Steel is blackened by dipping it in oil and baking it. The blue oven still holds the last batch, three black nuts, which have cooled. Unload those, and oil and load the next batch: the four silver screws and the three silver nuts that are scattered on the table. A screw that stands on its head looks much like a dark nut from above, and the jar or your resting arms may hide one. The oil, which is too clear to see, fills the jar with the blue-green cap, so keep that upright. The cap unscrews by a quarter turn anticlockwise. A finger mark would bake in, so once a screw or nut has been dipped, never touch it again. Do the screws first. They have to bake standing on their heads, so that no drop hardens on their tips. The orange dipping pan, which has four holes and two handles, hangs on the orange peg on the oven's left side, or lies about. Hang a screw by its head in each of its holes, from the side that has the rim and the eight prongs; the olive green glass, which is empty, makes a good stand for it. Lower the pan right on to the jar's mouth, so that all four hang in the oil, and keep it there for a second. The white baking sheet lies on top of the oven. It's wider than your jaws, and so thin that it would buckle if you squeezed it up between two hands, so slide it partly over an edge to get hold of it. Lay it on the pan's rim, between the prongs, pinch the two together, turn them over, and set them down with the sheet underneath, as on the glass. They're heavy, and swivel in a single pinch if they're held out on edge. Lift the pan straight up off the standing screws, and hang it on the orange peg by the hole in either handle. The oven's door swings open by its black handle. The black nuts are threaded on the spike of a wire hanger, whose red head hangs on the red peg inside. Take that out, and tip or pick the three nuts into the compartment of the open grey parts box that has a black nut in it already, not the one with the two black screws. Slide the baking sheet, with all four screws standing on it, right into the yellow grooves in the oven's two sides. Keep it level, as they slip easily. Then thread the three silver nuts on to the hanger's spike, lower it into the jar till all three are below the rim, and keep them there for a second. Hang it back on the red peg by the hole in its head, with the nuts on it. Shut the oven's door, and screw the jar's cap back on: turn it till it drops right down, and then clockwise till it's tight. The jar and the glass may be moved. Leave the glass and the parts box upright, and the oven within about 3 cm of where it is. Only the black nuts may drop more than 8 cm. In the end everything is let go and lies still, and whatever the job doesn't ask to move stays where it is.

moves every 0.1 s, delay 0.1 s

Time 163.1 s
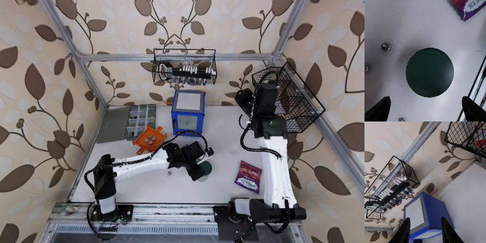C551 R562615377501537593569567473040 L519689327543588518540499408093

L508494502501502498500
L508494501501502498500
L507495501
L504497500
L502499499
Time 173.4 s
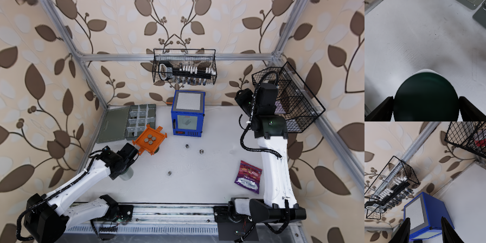C551 R562615377501537593569567472040 L415698334464586536568498573084

L498502496
L499501497
L499501497
L500501498
hold
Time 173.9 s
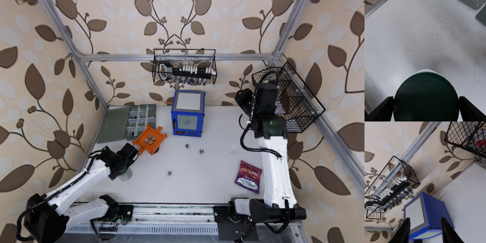C551 R562615377501537593569567472040 L414698333463586535568500573084

hold
hold
hold
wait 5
R494496498501499499540 L502500500500500499514
R489491496502497499540 L502500501500500499511
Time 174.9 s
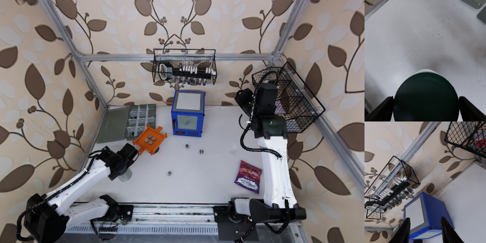C551 R562615377501537593569567472049 L414698333462586535568500573085

R479481492503494497536 L502500500500500499510
R470472488505491496516 L503499503502500498500
R470472488505491496508 L503498505504500498500
R469477488504491495500 L503497505503500498500
R468482488503491494500 L502498505503500498500
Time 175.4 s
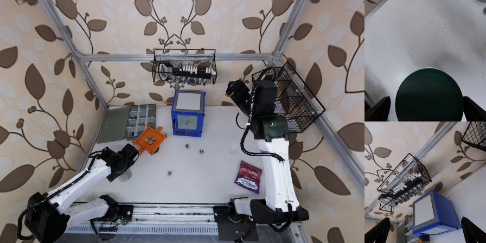C551 R552605374493531595572567484094 L414699331462587532568503573093

R466483489503490493500 L502498504502500498500
R464491487504490492500 L502498503501500497500
R462498486505489492500 L501498502499500497500
R471503488504492493500 L501499501499500497500
R474507488506492494500 L501498501498500497500
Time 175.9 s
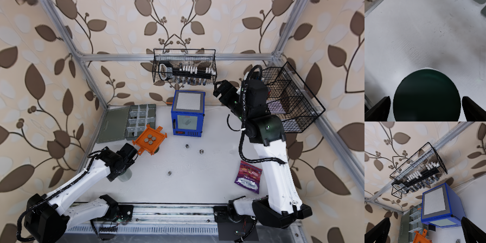C551 R536604369480530593578562497094 L414699332464588531568502573093

R474509487509493495500 L502498502498500496500
R470512486510491495500 L502497502498500496500
R467510487511490496500 L503496503497501495500
R468508489513491497500 L504496503497501494500
R466510488513490497500 L504496503496501493500
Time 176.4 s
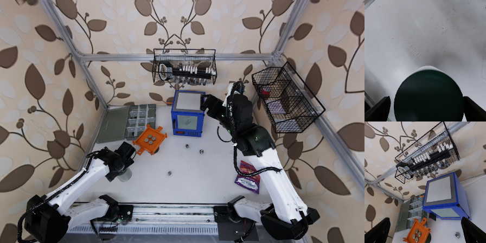C551 R526613364472528592582557508094 L414699332467590528568501574093

R476503491511493498500 L504497502496501495500
R476500491511493498500 L504497502496501495500
R474502490512493498500 L504497501495501495500
R467512486511490497500 L502496500494501494500
R474508489510493498500 L502496500495501495500
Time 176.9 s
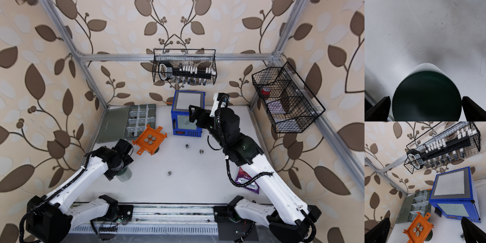C551 R512622359460523589583551524094 L414699332474594523567500574093

R475505490510493498500 L503497500495502494500
R473505489511492499500 L504497500494502494500
R468511486511490498500 L503497500494501493500
R475507488510492499500 L503497500495501495500
R474505488510492499500 L503497499495501495500
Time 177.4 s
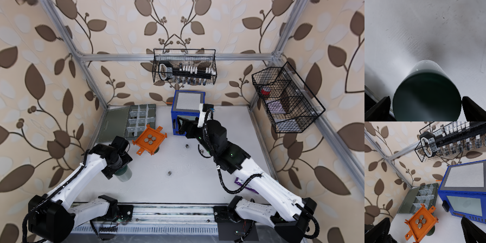C551 R500632355451520585582545536094 L414699332480596518567500574093

R472505488511492499500 L504497499495502494500
R466512486510490498500 L503496500494501494500
R473511490508492498500 L503496500495501495500
R472512491508492498500 L504497500495501495500
R470513489509491498500 L503497500495501494500
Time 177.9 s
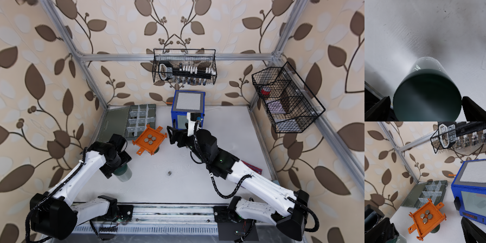C551 R491637351444516581579540547094 L414699332485598513567500574093

R464518485509489497500 L503497500495501494500
R471515488508491498500 L503497500496501495500
R470514488508491498500 L504497500496502495500
R468513487509490499500 L503496500496501495500
R462517484509488498500 L502496500496501495500
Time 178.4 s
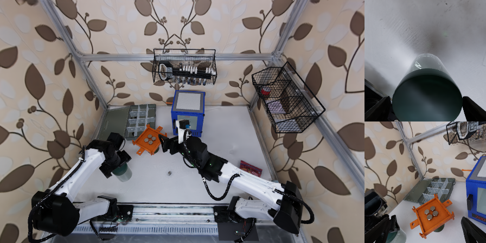C551 R481645347437514576575533557094 L414699332491599508567500574093

R470514486508490499500 L503496500497501496500
R470513485508489499500 L503497500497501496500
R468512483509488499500 L503497500496500496500
R461517481509486498500 L502497500496500496500
R468516483507488498500 L502496500497500497500
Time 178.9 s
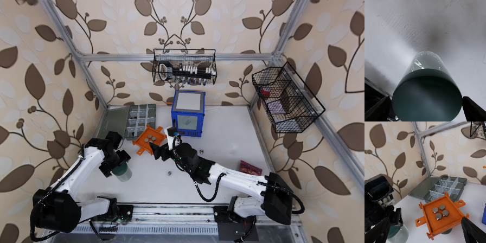C551 R467655343429513569569525568094 L414699332495600504567500574093

R469516483507488499500 L502496500498501497500
R469514482508488500500 L502496500498500498500
R463518479508486499500 L502496501498500498500
R470516481507488498500 L502497500
R472517482507488499500 L501499499498500498500
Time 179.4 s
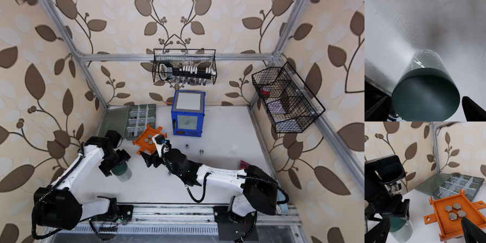C551 R456665339422514560562517576094 L415698332498600503568500573093

R473517483507488500500
R468524481508487500500
R475519483506489500500
R478519483506490501500 L500500501499500499500
R481518484506491502500
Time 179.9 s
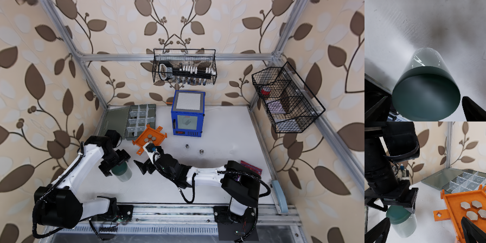C551 R447675336417515553555512583094 L415698331499600501568500573093

R478527483506490501500
R483525485505491500500
R484526485505491500500
R483525484505491502500
R480532483505491502500
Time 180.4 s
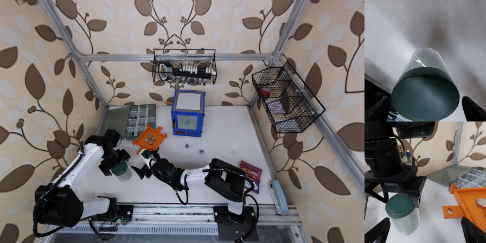C551 R442686334414515549550508586094 L415698332500600500568500574093

R484526484505492501500
R483522485505492502500
R482517486506491504500
R478522485506491504500
R481519485505491503500
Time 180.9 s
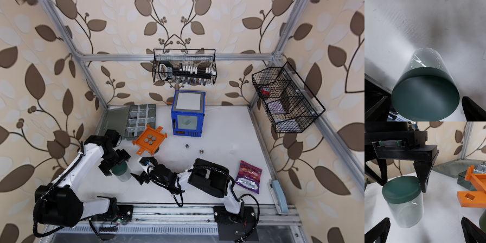C551 R436704331412517544545504589094 L415698332500600500568500574093

R482513485505492503500
R484505487505492505500
R484504488505493505500
R487507488504493503500
R488506488503494502500
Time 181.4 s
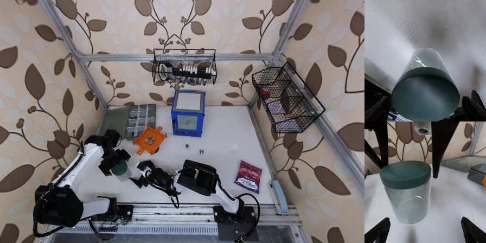C551 R432711330410517540541501591094 L415698332500600500568500574093

R489503488503494503500
R490502488503494503500
R491503488503494503500
R491504489503494502500
R491503489503495502500
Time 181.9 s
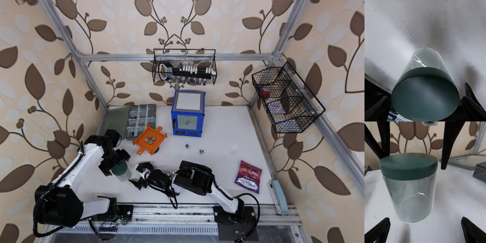C551 R430715329409517539539500592094 L415698332500600500568500574093

R492501489502495502500
R493499489502495502500
R494497490502495503500
R495497491502496503500
R495497491502496502500
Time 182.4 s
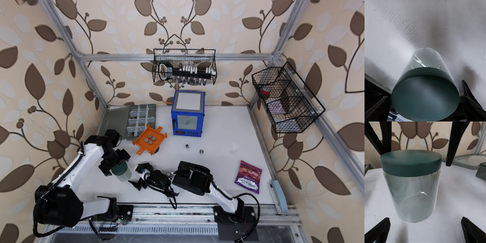C551 R429716328409516538538499592094 L415698332500600500568500574093

R495498491502496502500
R496497492501496502500
R497498495
R499499497
hold
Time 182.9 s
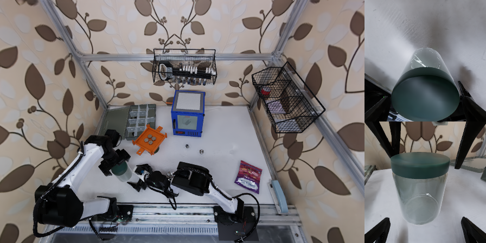C551 R428716326407514534535499594094 L415698332500600500568500574093

hold
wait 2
R497501501
R493501502
R484502503
R478505503
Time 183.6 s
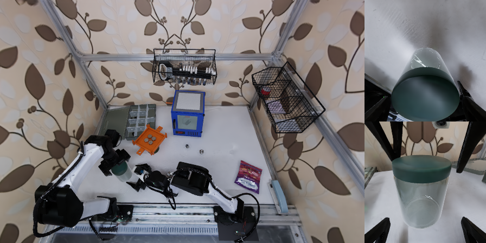C551 R426715326407512534534499594094 L415698332500600500568500574093

R476508504499500497500
R479512505499500495500
R486513505499501495500
R488513505499501495500
R490513505498501495500
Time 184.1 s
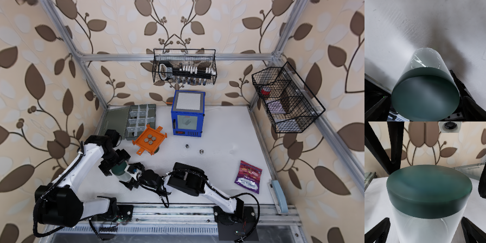C551 R417714328406509533533499594094 L415698332500600500568500574093

R491511505498501495500
R494509504499501495500
R495509504499501496500
R494510504499501496500
R493510504499501496500
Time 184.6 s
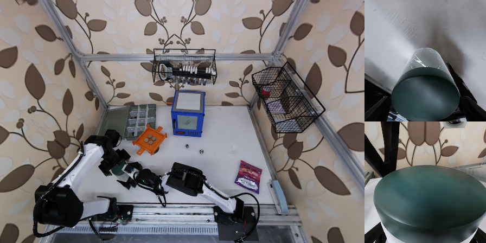C551 R413715329406510533533499594094 L415698332500600500568500574093

R493510504499501496500
R496508503499501496500
R498508503499501496500
R500508502499501496500
R500507502499501497500
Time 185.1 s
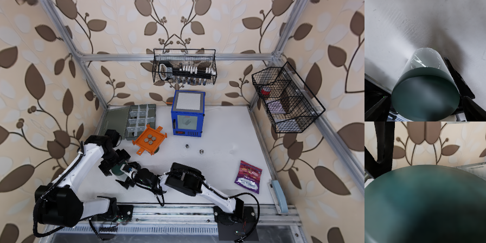C551 R411716330406511533533498594094 L415698332500600500568500574093

R501507502499501497500
R501507502499501497500
R501506502
R500504502
R500502502
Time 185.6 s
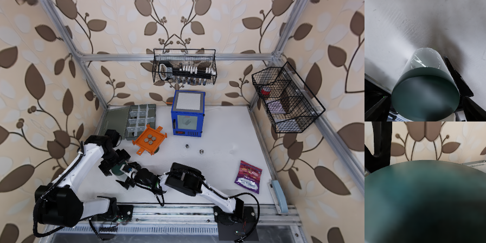C551 R411717330407514533533498594094 L415698332500600500568500574093

hold
hold
hold
hold
R501499501500501500460
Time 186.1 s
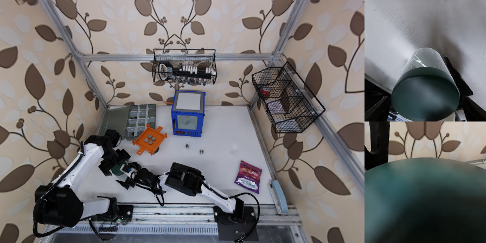C551 R411717330407514533533498594094 L415698332500600500568500574093

R501499501500500500460
R501499500500500501460
R500499500500500501460
R500499500500500500460
hold
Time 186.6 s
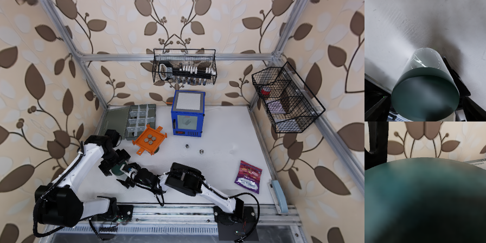C551 R411718330407515533533498594085 L415698332500600500568500574093

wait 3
L499500501500500500460
L498500501500500500460
L498500502500500499460
L498500502500500500460
L499500502500500500460
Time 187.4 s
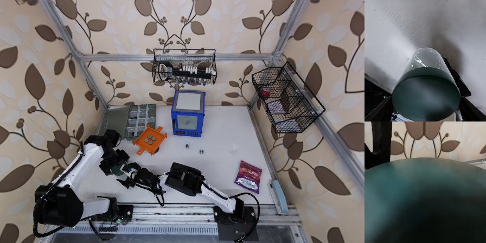C551 R411717330407514533533498594085 L415698332500600500568500574084

L499500502
L499500502
L499500502
L499500502
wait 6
L499500501501489501490
L499500501501477501490
L499500501501466501490
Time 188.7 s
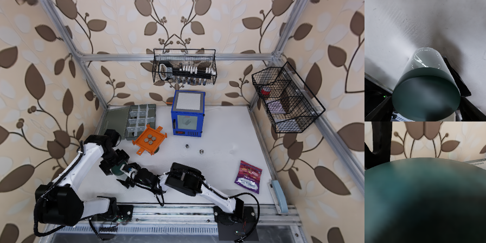C551 R411717330407514533534498594084 L415698332501600499566500575084

L499500501501460501490
L499500501501456501490
L499500501501454501490
L499500501501454501490
L499500501501455501490
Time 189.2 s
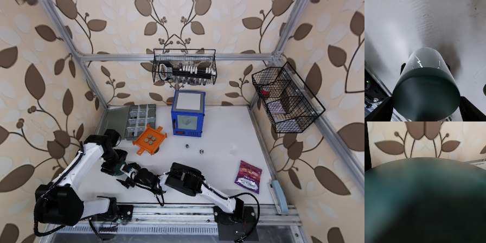C551 R411717330407514533533498594084 L414698332500600499523501597084

L499500501501468501490
L499500500501479501490
L499500500501489501490
L499500500501494501490
L499500500500496501490
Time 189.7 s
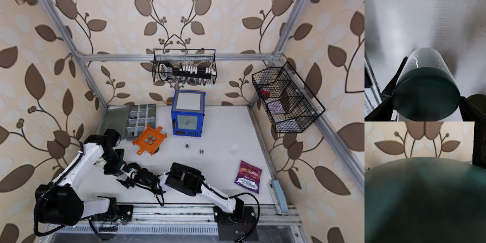C551 R411717330407515533533498594084 L414698332500600499497501600084

hold
hold
hold
L499500500500500501514
L499500500500501501511
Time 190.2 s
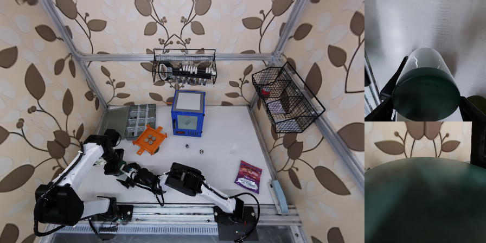C551 R411717330407515533533498594084 L414698332500600499494501600084

L499500500500501500510
L501500498
L502500497
L502500497
L502500497
L502500498
L502500498
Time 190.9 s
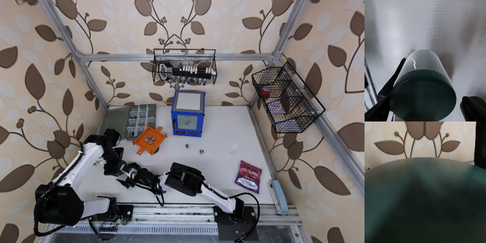C551 R411717330407515533533498594084 L413698333498600500494499600093

L502500498
L502500498499523499500
L502500498499546500500
L501500499500565500500
L501500499500575500500
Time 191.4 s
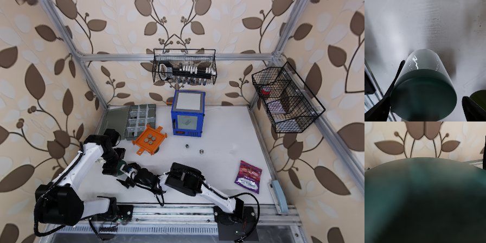C551 R411717330407515533533498594084 L414698333499600500517500599093

L501500499500557500500
L501500499500536500500
L501500499500518500500
L501500499500509500500
L500500499500505500500
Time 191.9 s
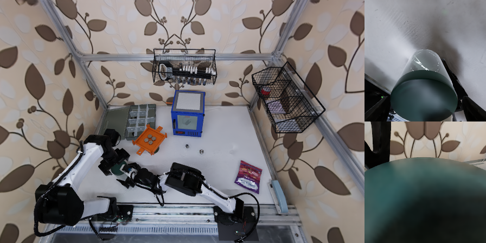C551 R411717330407515533533498594084 L414698333500600500565500576093

hold
hold
hold
L500500500500499500460
L500500500500499500460
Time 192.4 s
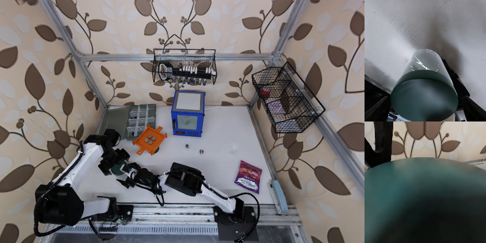C551 R411717330407515534534498594084 L414698332500600500568500573082

L501500500500499500460
L501500500500499500460
L501500500500499500460
hold
hold
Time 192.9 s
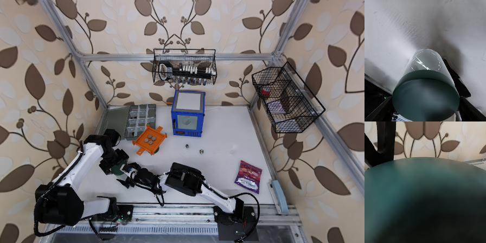C551 R411717330407515534534498594084 L414698332500600500568500573082

hold
hold
L500500500500489500490
L500500500500477500490
L500500500500468500490
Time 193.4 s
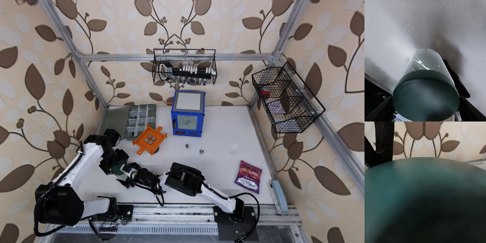C551 R411717330407515534534498594084 L414698332500600500562500579082

L500500500500463500490
L500500500501461500490
L500500500501459500490
L500500500501459500490
L500500500500458500490
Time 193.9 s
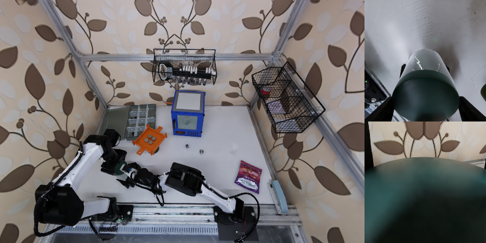C551 R411718330407515534534498594084 L414698332499600500520500598082

L500500500500470500490
L500501500500481500490
L500500501501491500490
L500500501501495500490
hold
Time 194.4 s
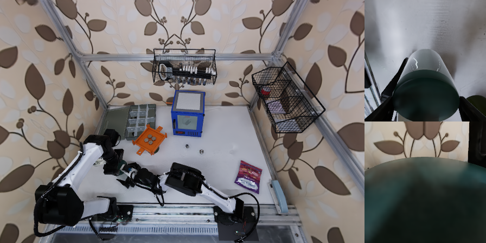C551 R411718330407515534534498594084 L414698332499600499495501600082

hold
hold
hold
R500500500500500501514
R500500500500500501511
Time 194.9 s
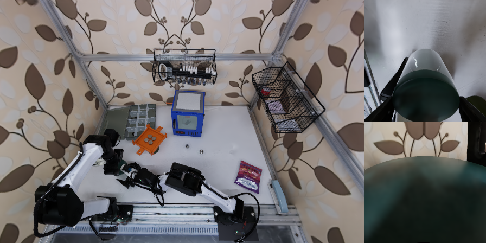C551 R411718330407515534534498594084 L414698332499600500493500600082

R500500500500500501510
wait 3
R500498500
R501498499
R504498498
R507498498
R510496497
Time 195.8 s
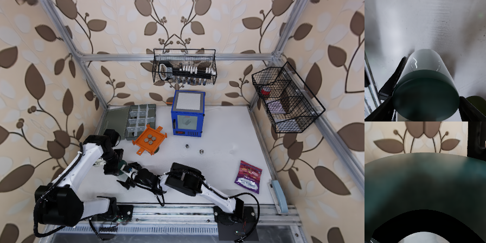C551 R413720329407516533534498594094 L414698332499600500493500600082

R511490496
R514488495 L500498500
R515488495 L500496500
R515487495 L500490501
R515486495501500503500 L500485501
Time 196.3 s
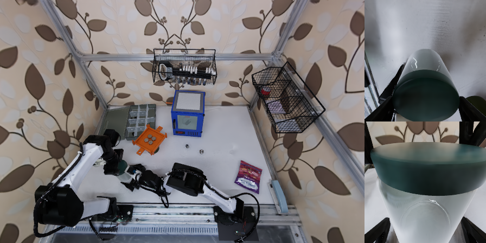C551 R418720328407517533534499594094 L414698332499600500493500600082

R510485496501500503500 L500485502
R508484497502500504500 L500485501
R507485497502500504500 L500487500
R508487497502500504500 L500486501
R507487497501500503500 L500487501
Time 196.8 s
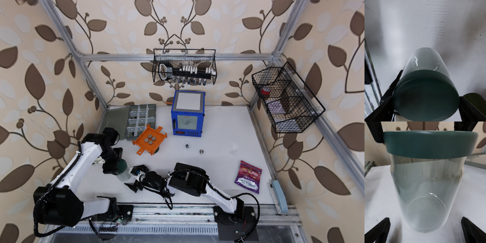C551 R424720326407518533534499594094 L413695332499600500493500600082

R506485497501500504500 L500488501
R506485498502500504500 L500490501
R506485497502500504500 L500490501
R504487498502500503500 L500491501
R502488499501500503500 L500493501
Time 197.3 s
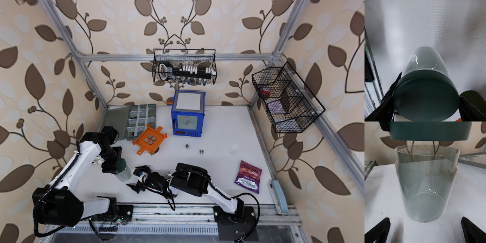C551 R427719325407518533534499594094 L413693332499600500493500600082

R499487500501500504500 L500494501
R499489500501500503500 L501494502
R499490500501500503500 L501494502
R499490500501500503500 L500495502
R499491500 L500498501
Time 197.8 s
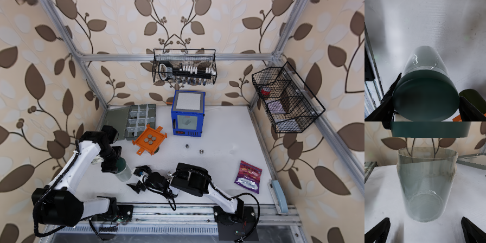C551 R427717325407516533534499594094 L413691332499600501493499600082

R499494500
R500497499
hold
hold
hold
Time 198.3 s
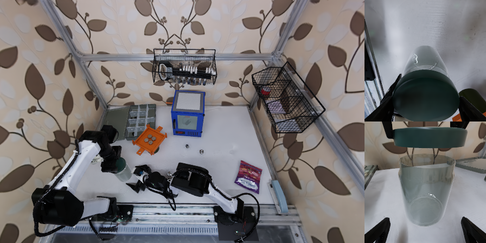C551 R427716325407514534534499594094 L413691332499600500493500600082

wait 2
R503499499500500497500 L494499503
R506498498499500495500 L487498506
R511498496497500490500 L474496510
R515500494495500486500 L464494512500502500490
R516506494495500484500 L465494511500504500490
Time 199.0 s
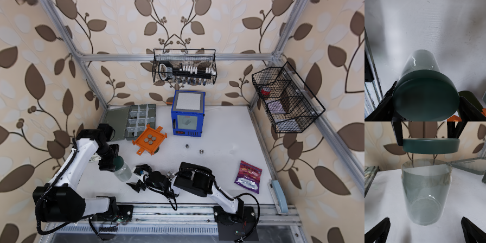C551 R429712324407516534534499594094 L409690335499600500491499600082

R517509494494500481500 L464496508500506500490
R518513494494500479500 L463497506499506500490
R521515494493500477500 L458497505499505500490
R517517495494500481500 L471498504500505500490
R516508498495500482500 L475509501500506500490
